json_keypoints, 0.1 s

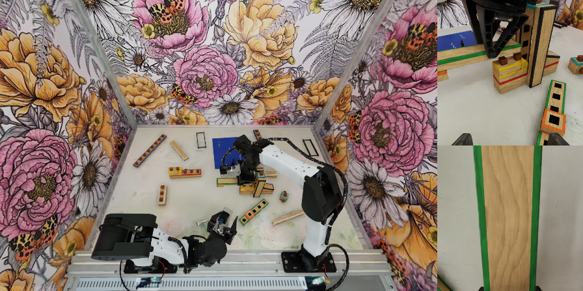R 305 -49 102, -1 24 -97, 100 5 0, 31. L 145 2 110, 85 -49 -20, -50 -87 2, 54. Camera -124 54 866, 64 -1 -77, -1 -100 1
{"right": {"points": [306.5, -78.8, 217.9, 279.9, -50.9, 101.5, 331.0, -48.1, 101.7]}, "left": {"points": [43.2, 61.2, 133.7, 126.4, -30.0, 110.6, 163.2, 33.9, 108.9]}}

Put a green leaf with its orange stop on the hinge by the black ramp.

{"right": {"points": [304.5, -80.3, 217.0, 293.3, -53.6, 100.1, 313.3, -52.8, 100.1]}, "left": {"points": [42.5, 61.1, 131.2, 125.7, -29.5, 105.9, 162.8, 34.8, 106.3]}}
